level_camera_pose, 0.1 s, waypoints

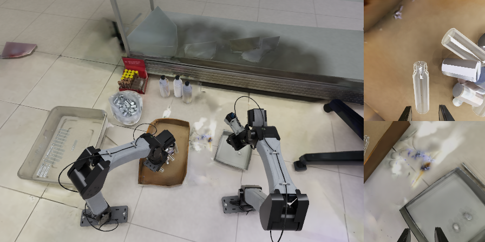R 198 825 406, -36 86 35, 83 13 55, 26. L -133 944 333, 1 100 1, 57 -1 82, 29. Camera 989, -2 85 52, 100 2 0
R550706351464586535583513555026 L467736333501600501557499582029

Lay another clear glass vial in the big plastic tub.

R550706351463586535583513555027 L466738332500600499557501582029
